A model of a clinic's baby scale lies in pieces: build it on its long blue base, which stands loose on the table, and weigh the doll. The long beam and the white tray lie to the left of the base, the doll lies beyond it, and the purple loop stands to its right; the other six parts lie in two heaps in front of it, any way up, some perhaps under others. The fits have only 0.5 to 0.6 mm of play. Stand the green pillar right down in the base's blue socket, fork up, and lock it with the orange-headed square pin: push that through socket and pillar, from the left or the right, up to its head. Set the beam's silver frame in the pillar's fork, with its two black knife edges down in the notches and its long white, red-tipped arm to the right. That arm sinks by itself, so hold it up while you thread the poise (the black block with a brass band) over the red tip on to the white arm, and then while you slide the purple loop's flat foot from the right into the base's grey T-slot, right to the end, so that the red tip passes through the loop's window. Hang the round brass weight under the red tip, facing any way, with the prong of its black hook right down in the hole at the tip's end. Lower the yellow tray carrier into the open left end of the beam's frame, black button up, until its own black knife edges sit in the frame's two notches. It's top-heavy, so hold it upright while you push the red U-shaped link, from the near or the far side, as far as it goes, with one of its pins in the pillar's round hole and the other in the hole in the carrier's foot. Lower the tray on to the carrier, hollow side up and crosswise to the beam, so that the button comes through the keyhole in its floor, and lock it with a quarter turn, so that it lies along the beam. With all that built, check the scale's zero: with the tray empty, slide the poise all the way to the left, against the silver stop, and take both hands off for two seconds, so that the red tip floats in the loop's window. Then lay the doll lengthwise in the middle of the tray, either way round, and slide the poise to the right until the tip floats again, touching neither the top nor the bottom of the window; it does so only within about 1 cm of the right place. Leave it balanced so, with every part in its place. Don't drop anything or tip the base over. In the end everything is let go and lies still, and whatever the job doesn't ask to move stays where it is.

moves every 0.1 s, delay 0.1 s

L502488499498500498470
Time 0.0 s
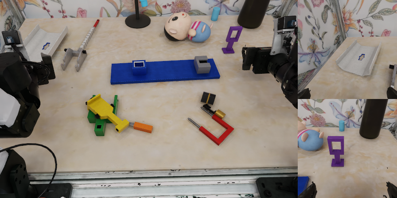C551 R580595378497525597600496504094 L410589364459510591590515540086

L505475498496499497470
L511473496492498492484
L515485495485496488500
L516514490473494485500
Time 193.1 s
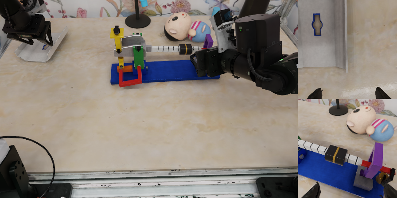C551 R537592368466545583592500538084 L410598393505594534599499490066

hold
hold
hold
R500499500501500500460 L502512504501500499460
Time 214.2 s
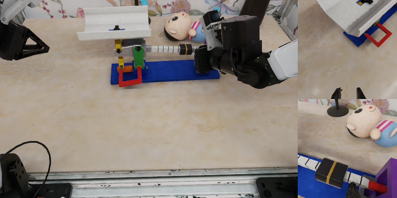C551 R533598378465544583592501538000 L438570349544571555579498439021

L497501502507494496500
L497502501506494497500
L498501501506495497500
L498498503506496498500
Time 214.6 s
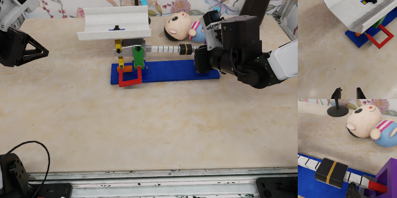C551 R533598378465544583592501538000 L438572347544568559582496443021

L498497504506497499500
L499496505505498500500
L499497504505499500500
L499497504505499500500
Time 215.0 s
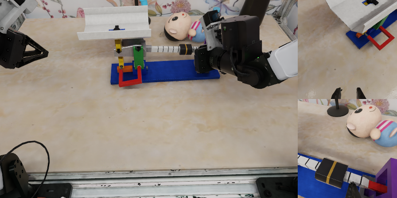C551 R533598378465544583592501538000 L437572347544567560583495445021

L499497504505499501500
L499497504504499501500
L499497503
L500499502
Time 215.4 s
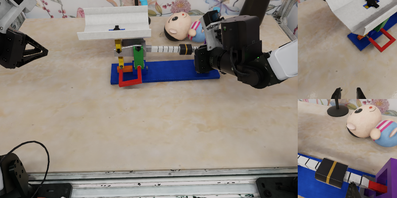C551 R533598378465544583592501538000 L437571348543565563584498445021

hold
hold
hold
R486499499
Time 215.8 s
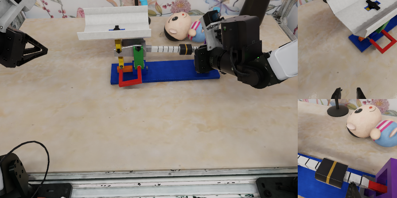C551 R533598378465544583592501538000 L437570349543564564584498446021

R471498498
R462497498 L499502499
R463498497
R473500498499504500500
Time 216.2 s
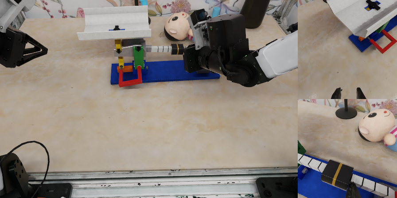C551 R521596377462543582591500542000 L437571348543564563584498446021

R481501498498505500500
R486502499498505500500
R489502499498504500500
R491502499499504500500
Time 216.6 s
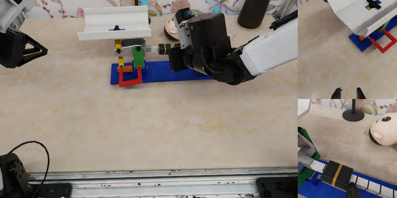C551 R514595377463544582591500541000 L437571348542565564584498446021

R494503498499503500500
R495502498499503500500
R495500499499503500500
R494499499499503500500
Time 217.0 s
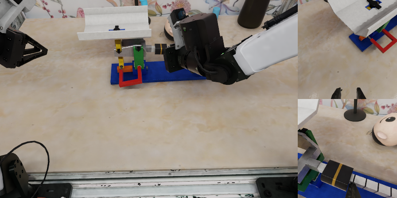C551 R511596377464544582591500541000 L437571348542565564584498446021

R493498498
R495500498
R497501498
R499502498
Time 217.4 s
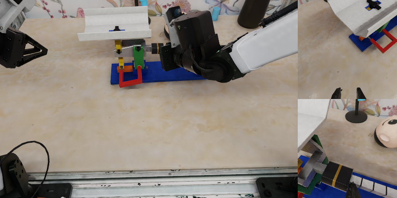C551 R510594377465544582592499540000 L437571348542565564584498446021

R499502498
R499502498
R499501498
R499501498
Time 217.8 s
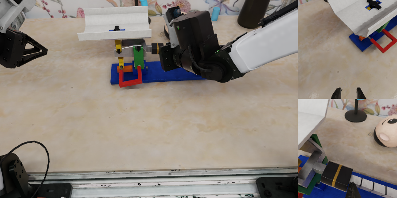C551 R509595377465544583592499539000 L437571348542565564584498446021

hold
hold
hold
hold
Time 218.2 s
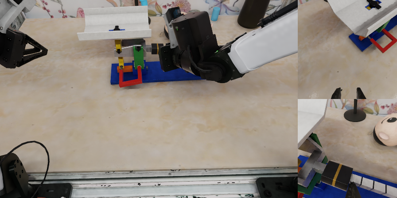C551 R509595376466545583592500538000 L437571348542565563584498446021

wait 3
R509497495
R518493489
R529483483499501501500
R536471480498502502500
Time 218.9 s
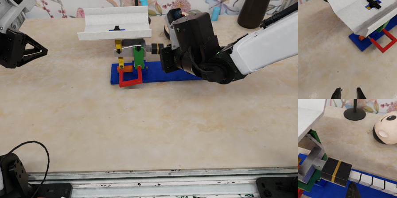C551 R512595373466546582592500538000 L437571348542565563584498446021

R534469490495504507500
R534479499490507510500
R533495508484509512500
R528500512481509514500
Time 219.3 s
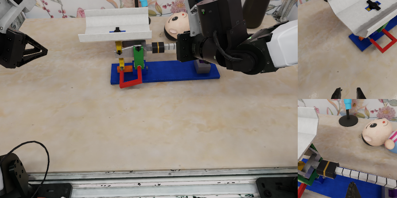C551 R522585373467547582594510532000 L437571348542565563584498446021

R524495515481509517500
R522494515481509519500
R520497515480509520500
R519502515479510519500
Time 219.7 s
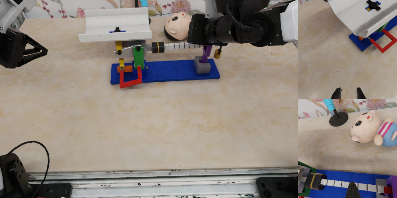C551 R530580382468554578593533515000 L437571348542565563584498446021

R519505515479510519500
R518505514479509519500
R518504514479509520500
R518503515479510520500
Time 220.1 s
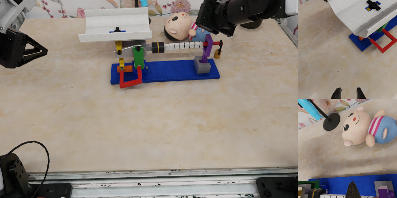C551 R536579390466562571586551497000 L437571348542565563584498446021

R517504515479510520500
R516505515479510520500
R516507515480510520500
R516508515480510520500
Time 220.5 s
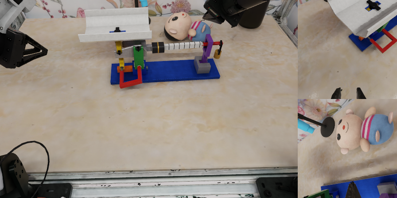C551 R540578398463566565575563480000 L437571348542565563584498446021

R515512515480509520500
R514514516480509520500
R509521512484507516500
R504525508487505513500
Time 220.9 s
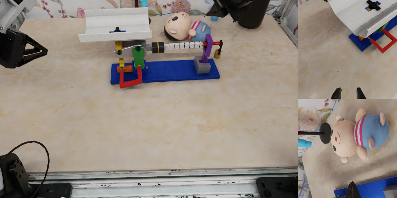C551 R545582406458569558560570461000 L437571348542565563584498446021

R500520502491502508500
R499516502495501506500
R499512503498500504500
R499511504
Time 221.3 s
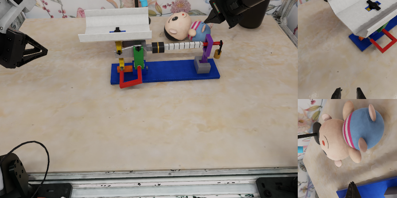C551 R544589406455571554556569454000 L437571348542565563584498446021

R500513504
R501514502
R501514501
R501514500
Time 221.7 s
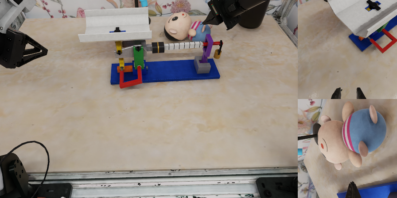C551 R544591408455571554555570454000 L437571348542565563584498446021

R501516500
R501516499
R502514498
R502511497
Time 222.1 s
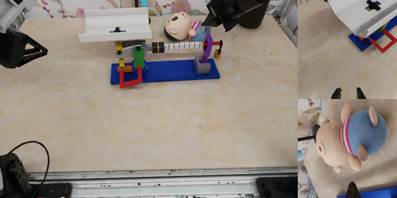C551 R544593409455570555554570454000 L437571348542565563584498446021

R502509496
R502509496
R502509496
R502507497
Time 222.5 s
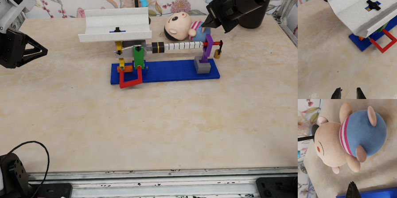C551 R543594408454571554554570454000 L437571348542565563584498446021

R501504498
R501502499
hold
hold
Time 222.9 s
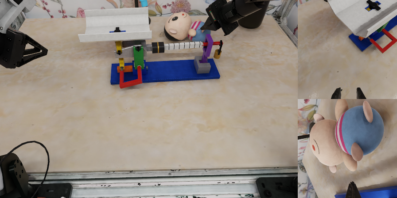C551 R543595408453571553554570454000 L437571348542565563584498446021

hold
R495509508501500499540
R491516514502500499540
R489521518502500499530
R491511516503501499505
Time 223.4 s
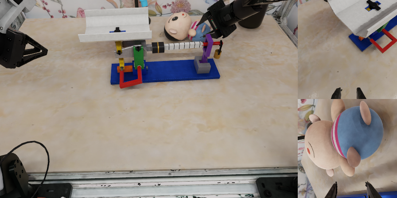C551 R542602409453572552554569453042 L437571348542565563584498446021

R490501517505501499500
R490494518506501499500
R491495519505502500500
R492499515503502499500
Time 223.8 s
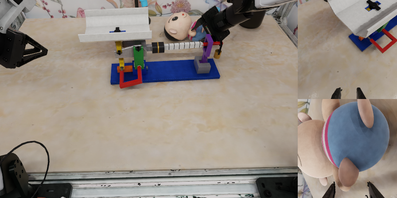C551 R539605412452571552555570455044 L437571348542565563584498446021

R493501512502502499500
R494500512502502499500
R494499512502502499500
R495499512502502499500
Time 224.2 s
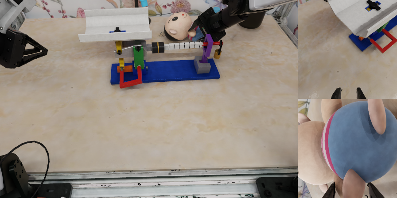C551 R538607414452571552555570455044 L437571348542565563584498446021

R496499510502502499500
R497497508502503499500
R498496507502503499500
R498495507502503499500
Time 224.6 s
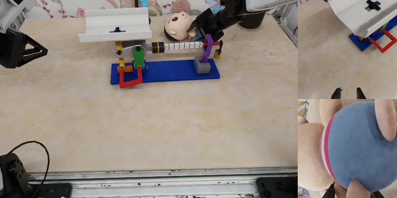C551 R537608415452570553555571455044 L437571348542565563584498446021

R498495506
R498495506
R498495505
R498495505
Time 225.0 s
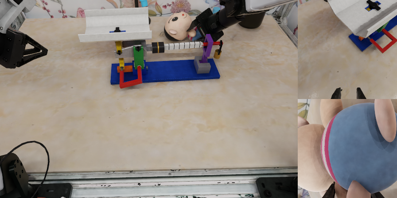C551 R537608416454570554555571455044 L437571348542565563584498446021

R499496504
R500497503
R501499501
hold
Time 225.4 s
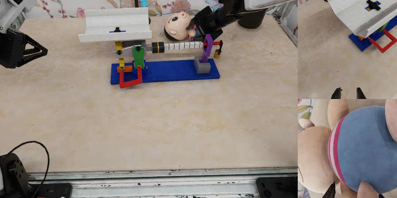C551 R537607417454570555555571455044 L437571348542565563584498446021

R500501499500499500460
R500501499500499500460
R500501499499499500476
R500501499499499500479
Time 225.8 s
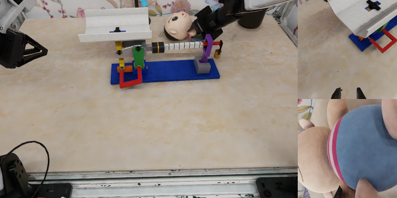C551 R537607417454570555555571455021 L437571348542565563584498446021

R500501499499499500480
R501501499499500500481
R501501499499500500481
hold
hold
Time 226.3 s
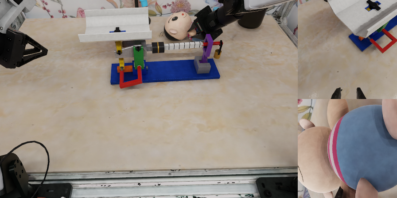C551 R536607417454570555555571455020 L437571348542565563584498446021

R501501499
hold
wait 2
R499482501
R497463503
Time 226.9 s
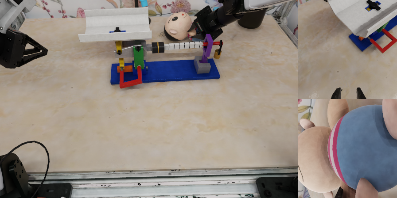C551 R537607417454571554555570455020 L437571348542565563584498446021

R497440503
R496423501
R497417491
R497414481501499500490
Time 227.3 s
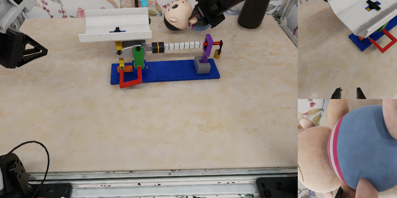C551 R536589419455572553555569453020 L437571348542565563584498446021

R495412469
R494433473
R493437467501498501490
R491441459500497501490
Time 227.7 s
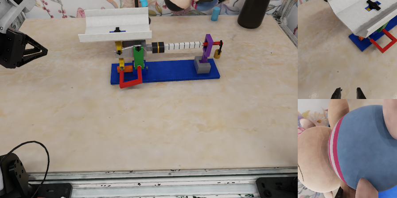C551 R534572413454571552556570455020 L437571348542565563584498446021

R488436450500496502490
R490444459502497502490
R488442453503496503490
R487446447502496503490
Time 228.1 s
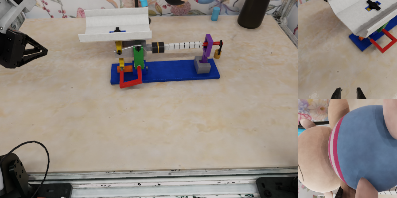C551 R532559402452573549558568455020 L437571348542565563584498446021

R486454443500495503490
R485459443500495503490
R488467447499495503490
R492479460498497502490
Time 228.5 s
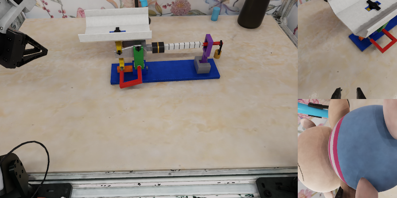C551 R527547386449573546560569459020 L437571348542565563584498446021

R487483462498496502490
R482483461498495502490
R482482464499495502490
R477481469499495503490
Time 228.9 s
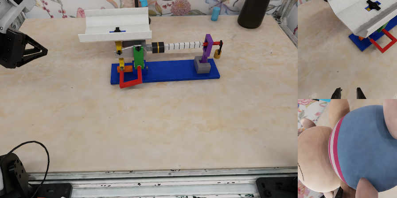C551 R522546376447575539563566459020 L437571348542565563584498446021

R473480475500495503490
R464482483500495503490
R458490491499494503490
R465500498498496502490
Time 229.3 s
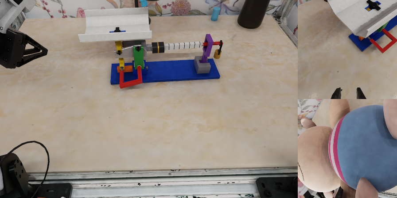C551 R511541370442574534565568465020 L437571348542565563584498446021

R466508501497497501490
R465508501498498501490
R458504501499497502490
R467501501
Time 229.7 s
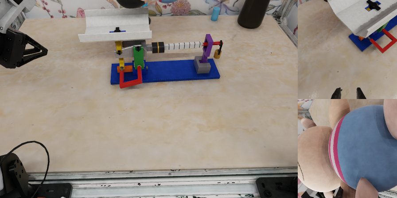C551 R499546370441576528567565465020 L437571348542565563584498446021

R470504500500499502490
R474506498500499501490
R473505498
R473504498501499502490
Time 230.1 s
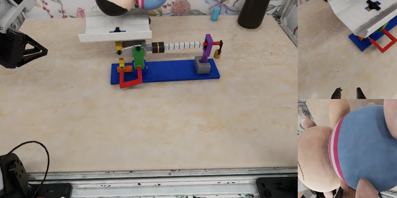C551 R490550369441577524569564466020 L437571348542565563584498446021

R477502500
R485497503502500503490
R489496503503501503490
R491497502503501503490
